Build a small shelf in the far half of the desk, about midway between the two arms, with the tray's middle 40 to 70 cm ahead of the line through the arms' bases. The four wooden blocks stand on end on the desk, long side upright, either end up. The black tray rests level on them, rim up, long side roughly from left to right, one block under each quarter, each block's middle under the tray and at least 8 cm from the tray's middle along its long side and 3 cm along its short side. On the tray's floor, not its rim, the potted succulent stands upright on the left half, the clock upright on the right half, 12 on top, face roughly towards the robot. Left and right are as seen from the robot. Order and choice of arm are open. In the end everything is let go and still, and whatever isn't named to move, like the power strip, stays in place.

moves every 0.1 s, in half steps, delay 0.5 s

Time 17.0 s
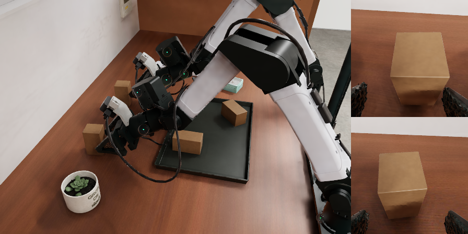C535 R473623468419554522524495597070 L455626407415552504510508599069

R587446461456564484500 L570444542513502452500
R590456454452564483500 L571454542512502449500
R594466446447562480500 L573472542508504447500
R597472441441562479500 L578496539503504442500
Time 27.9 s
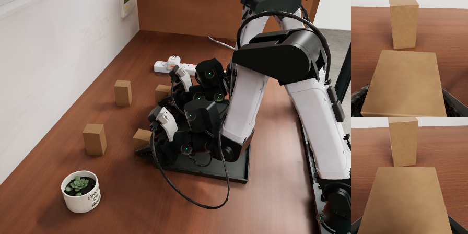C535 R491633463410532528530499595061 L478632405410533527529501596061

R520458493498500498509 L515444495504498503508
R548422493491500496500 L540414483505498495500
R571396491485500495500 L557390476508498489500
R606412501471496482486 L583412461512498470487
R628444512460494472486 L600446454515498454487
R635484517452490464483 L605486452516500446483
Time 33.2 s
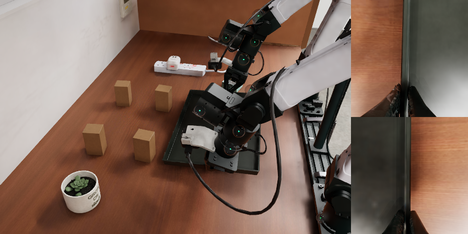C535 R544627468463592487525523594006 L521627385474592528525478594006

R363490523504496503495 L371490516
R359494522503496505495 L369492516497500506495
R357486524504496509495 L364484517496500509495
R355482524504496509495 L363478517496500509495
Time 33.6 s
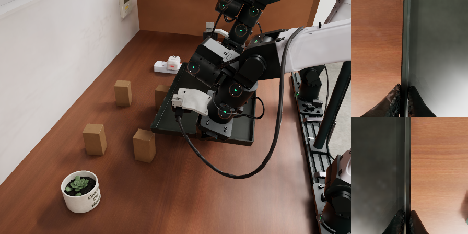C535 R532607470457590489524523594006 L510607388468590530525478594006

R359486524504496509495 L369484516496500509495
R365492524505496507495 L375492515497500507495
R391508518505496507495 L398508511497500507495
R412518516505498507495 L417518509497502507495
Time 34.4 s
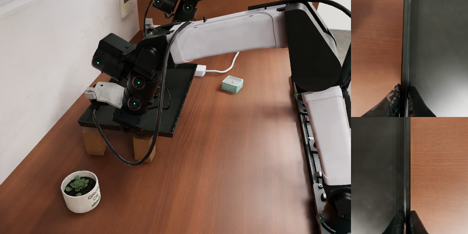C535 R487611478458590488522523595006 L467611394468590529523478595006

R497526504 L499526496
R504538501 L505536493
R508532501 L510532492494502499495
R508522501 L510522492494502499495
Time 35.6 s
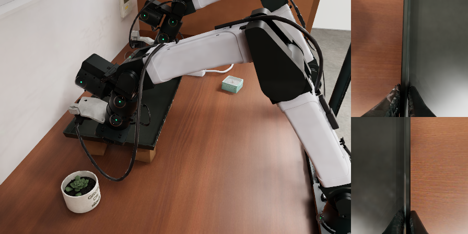C535 R480620479456589488521523595006 L460620396466589529523478595006

R504502503 L503506493
L503506493
L504506491
L504506491
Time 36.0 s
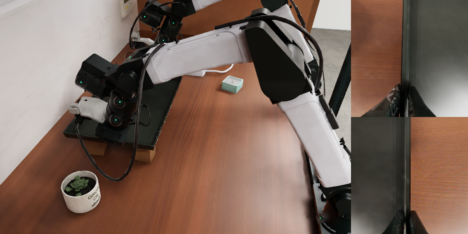C535 R480621479456589488521524595006 L460620396466589529524478595006

L504506491
L503506493
R502500500502500500514 L503504496498500500514
R500500500500500500506 L500500498500500500506
R502498500496502499519 L502500500500498498519
R501498492488504498513 L505498507505496495513
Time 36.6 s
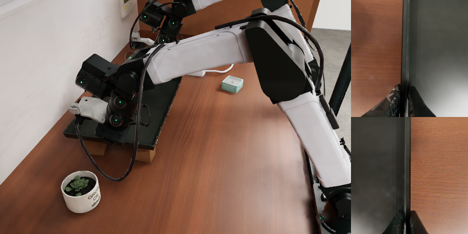C535 R480621479456589488521524595006 L460620396466589529524478595006

R502496490486506499508 L506498509509494494508
R500496488484506499500 L506496511511494494500
R500496488484508499500 L506496511511494494500
R500496488484506499500 L506496511511494494500
R498476487486504499509 L508484512511494494509
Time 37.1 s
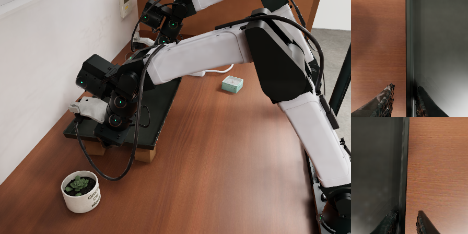C535 R480621481456589493517516597027 L459621394464590526527484595027

R498454491490502498509 L508474510509494494509
R506424501497502495508 L508452510509496498505
R512402510501502494500 L502430509508498501500
R555428522503506486510 L497400506507498507500
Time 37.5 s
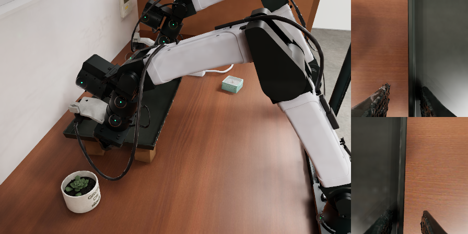C535 R480621480456590492519518596027 L459621394464590526527484595027

R591458537506512481508 L489374504508498514500
R622488545507516473512 L476384475503494525516
R637508548506516469509 L470404445498490532516
R639524549506518469513 L469452427494490531521
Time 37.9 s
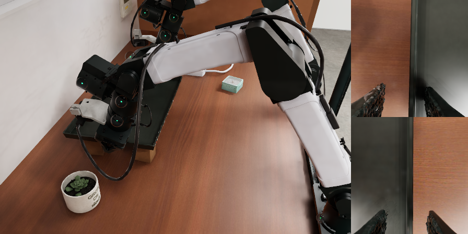C535 R486614478466593488522521595039 L463621393469592524524483596036

R642534547506518467509 L474502410487488524513
R644536545505518464512 L480532413486490518516
R642534545504518466508 L484536424485492515510
R632532543502516468511 L484518434486494518513
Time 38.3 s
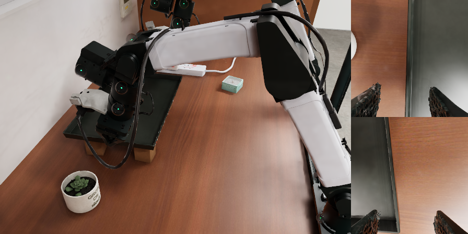C535 R504611482480597488531518593054 L462611392465590524524484596051

R626530542502514470507 L482504442488496518508
R607526534503512474508 L483494450491496517509
R594522530502508478505 L482488456493498517506
R573516524501502482505 L484484464495498515506
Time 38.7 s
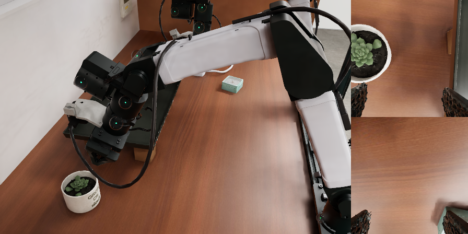C535 R529618488500599488544511589070 L459618378456588516519492598073

R561512522503500486500 L487482471495498513500
R537506517503496493500 L487474481498498512500
R522502512505494497500 L488468490500500510500
R511498508504494499500 L487464493500500510500
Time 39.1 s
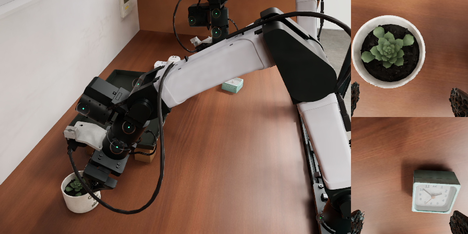C535 R547623493514598485556505583081 L457624370451587510517498599086

R509498508504494499500 L487464493500498510500
R509498508504494499500 L487464493502498511500
R509498508504494499500 L487464493502498511500
R507500507 L489468496502498509500
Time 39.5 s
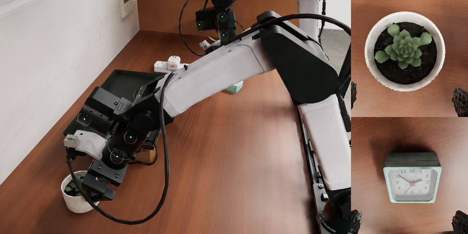C535 R554624495519597483558503581083 L457627367450586508517500599089

R505500505 L492476499501500506500
L494488501
L496494501
L496494501
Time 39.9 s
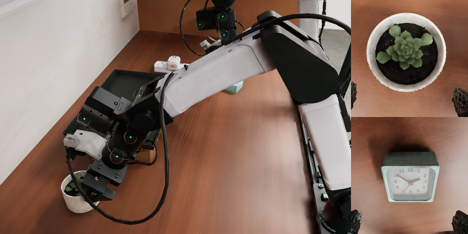C535 R554624495519597484557502582083 L457626367449586508516501599089

L496496501
L498496502
L498496502
L498496502
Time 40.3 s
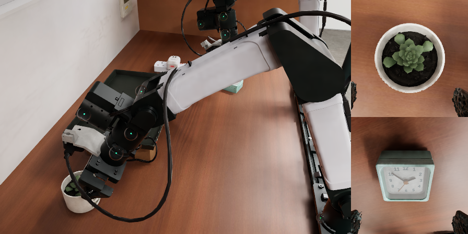C535 R555624496520597486555501583083 L456623366446584508516501599089

L498496500
L498496502
L498496502
L498496502
L498496502
L498496502
L498496502
L498496500
L498496500
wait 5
R498518500497500495500 L495522503
R498534498495500493500 L493544505
R501554496492500488500 L486570518501502496500
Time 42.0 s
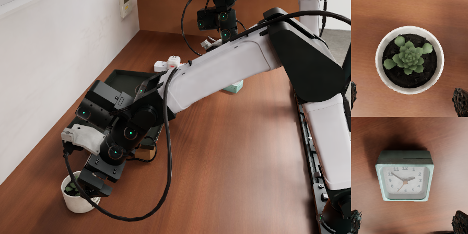C535 R555624496520597486555501583083 L456622366446584508516501599089

R505570493489498484500 L488602530498506489500
R510570492489498482500 L486618530497506483500
R509562494491498484500 L481608525497504483500
R507548495492498488500 L479576523498504489500
R505542493492498488500 L480556521500504492500
R507532493494498491500 L493552507500502492500
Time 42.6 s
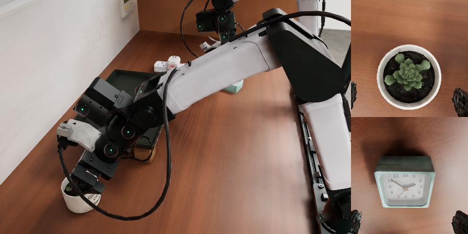C535 R555629496522596485555501583083 L450622367440579509516501599089

R505528495495498493500 L501556494498498489500
R505522495495498493500 L509560494498498487500
R505520495495498493500 L510560500498500487500
R505520495495498493500 L510556500498500487500
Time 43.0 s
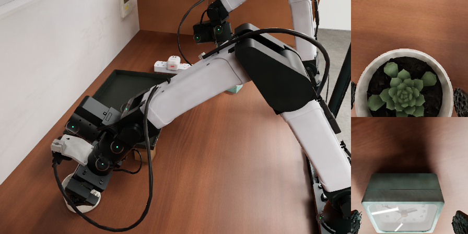C535 R555635496525595483555500583083 L445630369442581509517501599089

R505518495495498493500 L510554500498500489500
R505518495495498493500 L510554500498500489500
R505514497495498495500 L512556500498500487500
R500508498496498497460 L512550500498500489460
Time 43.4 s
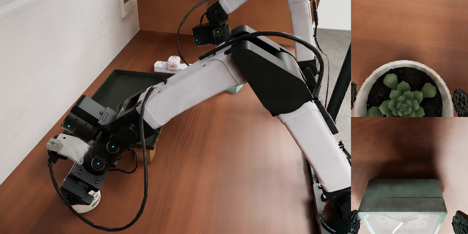C535 R555636496526595483555500583083 L444631369442581509517501599089

R498502498498498500460 L508530501499500494460
R498500500500500500460 L506512501501500496460
R498500500500500500460 L506514501501500496460
R498500500500500500460 L506512501501500496460
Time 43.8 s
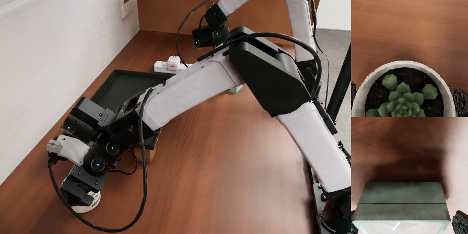C535 R556638496529594481555500583083 L445634369443582509517501599089

R498500500500500500460 L506512501
R494478499503500505490 L507496503
R490456498505498507490 L507480505
R481412494509498516490 L509450508498502498490
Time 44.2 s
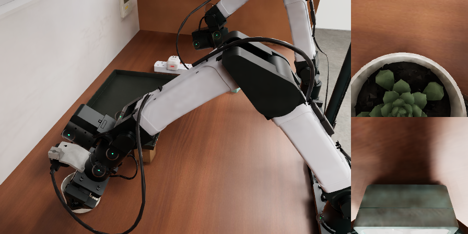C535 R556639495529594481555500584059 L445636369444583509517501599077

R464372495516496525490 L506422511
R434338492526494544490 L503382517501504504490
R419330487531494553490 L499344526502504511490
R404346470534492559490 L492306543505508519490
R392362459537492564490 L485274558507510530490
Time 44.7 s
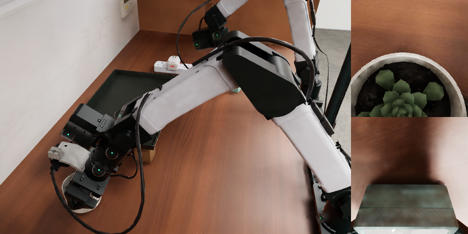C535 R558636494532592479554500584059 L446635369447585508517501599077

R377398450536490570490 L493274580508516532490
R369420451537492574490 L509292593509518530490
R373444450535494572490 L528344613507524526490
R384466446534494567490 L540388623508526522490
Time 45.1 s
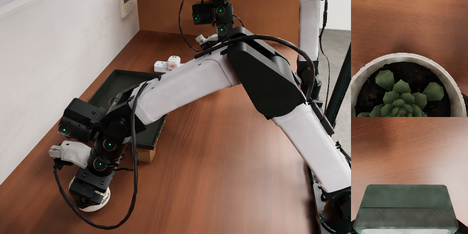C535 R548616492514599491549501587059 L451632369458591507518501598077

R392484447531494565490 L548416625507526518490
R393488449531494565490 L552426624507526518490
R393490453528494566490 L549440607509524516490
R393500453527494562490 L545456596509520516490
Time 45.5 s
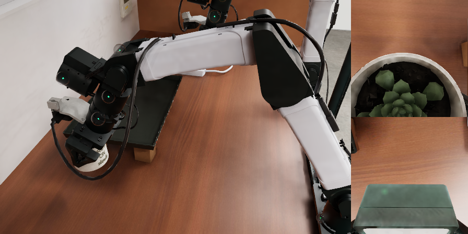C535 R524603482474596507538504593059 L452612380455589511526501596077

R406532458525494550490 L535476564508514514490
R416554462524492543490 L527490542508508512490
R446566476519496528490 L517490519506504511490
R470574484515498515490 L511486508506502509490
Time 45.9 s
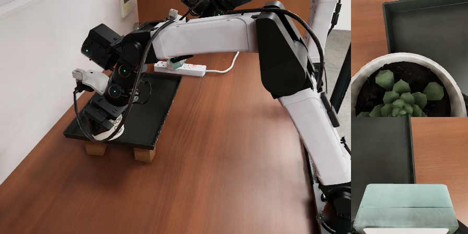C535 R496598469428568515526506596059 L460609404455587520543501590077

R493560495511500504490 L511486504505500507490
R500542498508502501490 L516492501503500505490
R504528501506504501490 L516500499
R504524501 L518508499
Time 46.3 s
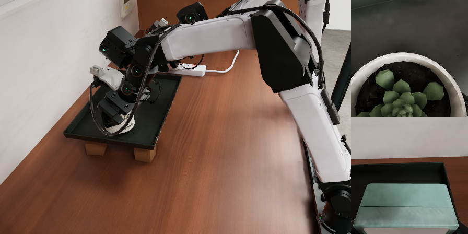C535 R477604461409539515519505598059 L463615412455586524549501587077

R506518501 L518510499
R508514500 L519510497
R510514500 L519508497
R510512500 L519508497
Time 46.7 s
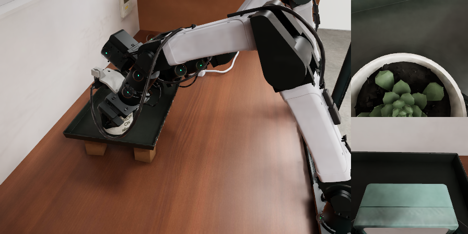C535 R476614461409537516517501598059 L462615413452584526549501587077

R510512500 L519510497
R510512500 L519510497
R510512500 L519510497
R508512500 L519510497
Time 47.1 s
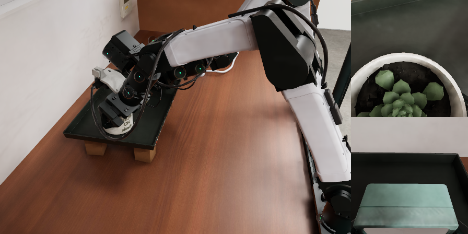C535 R475614461408535516518501598059 L462615413451583527549501587077

R506512501 L519510497
R506512501 L519510497
R506512501 L519510497
R506512501 L519510497
R504506501500500498514 L510506500498500498514
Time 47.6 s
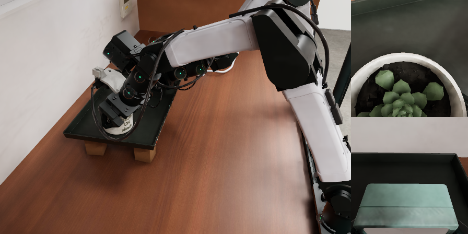C535 R476614461408535518519501598059 L462615413450583527549501587077

R502502500500500500507 L502502500500500500506
R500500500500500500521 L502500500500500500512
R490480500499500506513
R486470499499500508508
R486470499499500508500
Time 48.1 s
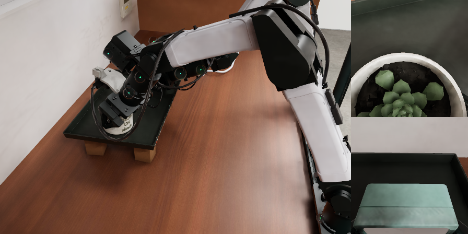C535 R476614461408535518519501598059 L462615413450583527549501587077

R486470499497500507500
R486468499496500509500
R488450498496500509500 L509482498
R490432498496500509500 L513466494
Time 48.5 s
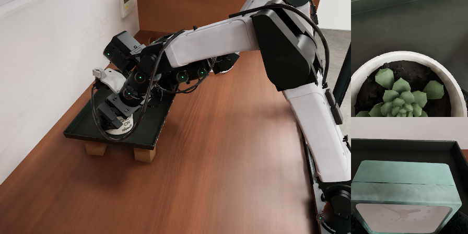C535 R478618461409538518519499598080 L462616413451583527549501587089

R499396496497500507500 L525434488
R505356493496500511500 L529400485503500505500
R525338486492500513506 L536366480509500518500
R544338482490502510506 L541344477515500527500
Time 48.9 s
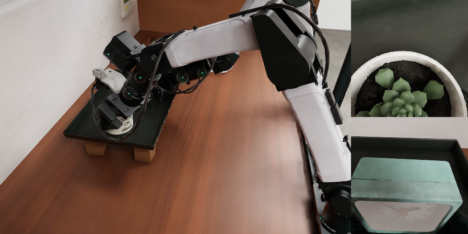C535 R478618461410539518519498598080 L462616413451583527549501587089

R554372482489502504506 L554370472515500527500
R552396483489504504500 L555406470516500525500
R539418489489504506500 L548444474511500518500
R530428491490506508500 L539462477508500514500
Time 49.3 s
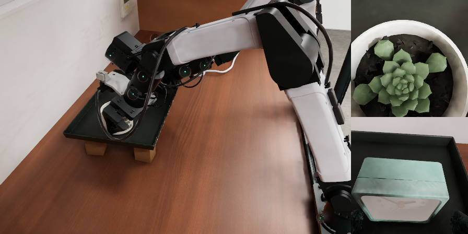C535 R481613461413546518518495598081 L467615410456586524549501587089

R515438497492506511500 L523466486506500509500
R504446499492504513500 L512466492504500509500
R498452502493504513500 L505464497505500507500
R496454501494504511500 L505468495505500507500
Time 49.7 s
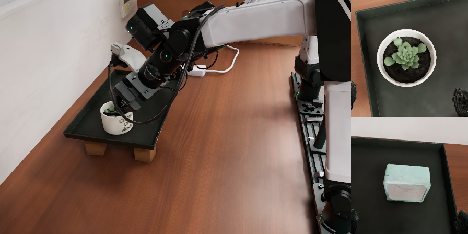C535 R493600458417553516517496598088 L476598406444577530549501587089

R496454501494504511500 L505466497505500507500
R496452501493504513500 L505468497505500507500
R494452501493502513500 L503470496503500507500
R496466501496502509500 L502482498
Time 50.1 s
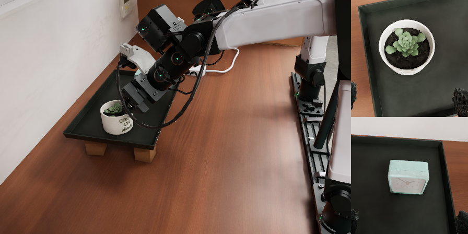C535 R495598457417553517517497598088 L478597405443576531549501587089

R496484499 L500494498
hold
hold
hold
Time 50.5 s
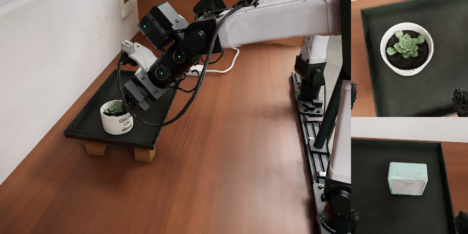C535 R495595457416551517519499598088 L478594405442575532549501587089

hold
hold
hold
hold
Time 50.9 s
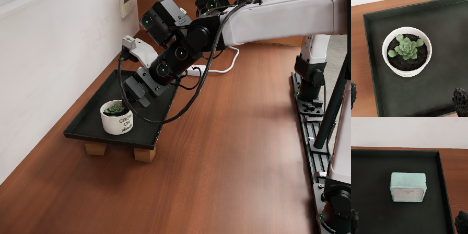C535 R495592457415550517519500598088 L478593404441574532549501587089

hold
hold
hold
hold
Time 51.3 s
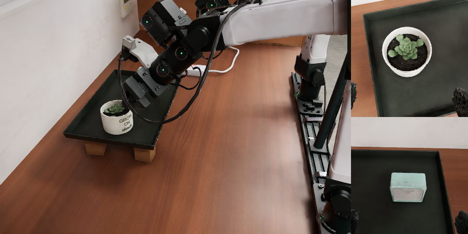C535 R495592457415549517519500598088 L478593404441574532549501587089

hold
hold
hold
hold
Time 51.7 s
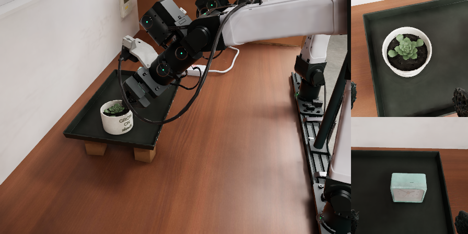C535 R495592457415549517519500598088 L478593404441574532549501587089

done
